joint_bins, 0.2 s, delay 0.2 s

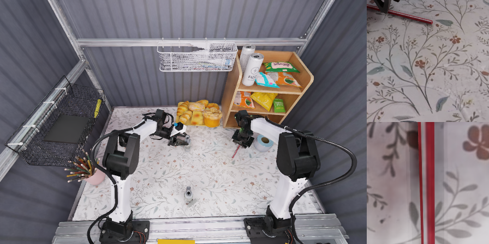R joints 7 115 82 -51 8 46, 393 -274 27, 11 -10 -99, -62 -78 1, 35. L joints -16 124 90 -43 70 78, 377 35 116, -17 -92 -36, -98 20 -4, 40. Camera -60 57 791, 64 -1 -77, -2 -100 -1

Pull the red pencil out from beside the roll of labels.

128 128 128 128 128 128 95 128 128 128 128 128 128 0
